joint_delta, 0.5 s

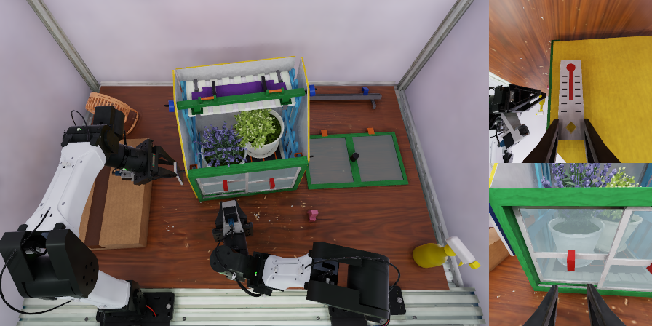R joints 75 113 46 45 65 20, 246 54 106, 98 16 -15, 16 -99 0, 34. L joints 2 96 81 -69 43 -93, 325 199 176, 9 -68 -73, 100 7 5, 29. Camera 9 11 875, 42 0 -91, -2 -100 -1

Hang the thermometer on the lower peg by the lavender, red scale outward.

L500507490500500499471
